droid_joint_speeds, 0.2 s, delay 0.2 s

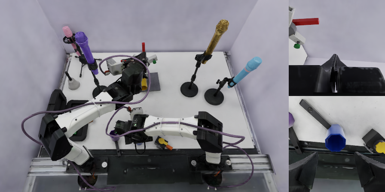R joints 76 109 85 -60 18 69, 106 47 94, 34 3 -94, 12 -99 1, 75. L joints -49 87 76 3 -50 -96, 387 22 388, 100 2 -8, 8 1 100, 0. Camera -157 12 948, 51 1 -86, -1 -100 -1

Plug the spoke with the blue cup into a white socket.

[-0.04, 0.05, -0.08, 0.14, 0.00, -0.04, 0.18, 0.00, 0.00, 0.00, 0.00, 0.00, 0.00, 1.00]
